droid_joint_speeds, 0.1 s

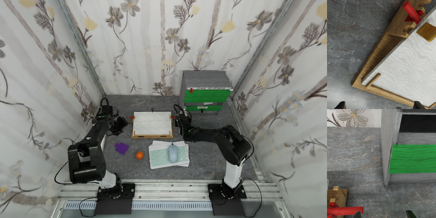R joints 38 111 58 22 36 16, 447 -83 106, 90 -4 -43, -2 -100 5, 40. L joints 9 88 60 -37 22 -37, 348 300 113, 41 -30 -86, 55 -67 50, 62. Camera -107 61 878, 63 -1 -78, 0 -100 2

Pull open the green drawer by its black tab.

[-0.28, -0.14, -0.26, 0.22, -0.23, -0.13, 0.63, -0.01, -0.14, -0.07, -0.11, -0.01, 0.31, 0.29]
